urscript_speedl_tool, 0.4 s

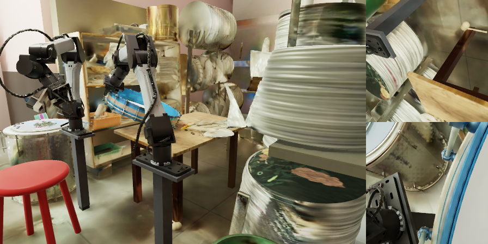R -385 126 1174, -59 71 39, 79 41 46, 18. L -430 140 869, 63 76 -16, -44 52 73, 92. Camera 325, 0 22 98, 100 0 0

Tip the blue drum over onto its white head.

speedl(in_tool([-0.105, 0.022, 0.105, -0.34, -0.31, -0.24]), a=5) # right
rq_move(255) # right
speedl(in_tool([0.051, 0.014, -0.053, -0.16, 0.32, -0.01]), a=5) # left
rq_move(1) # left
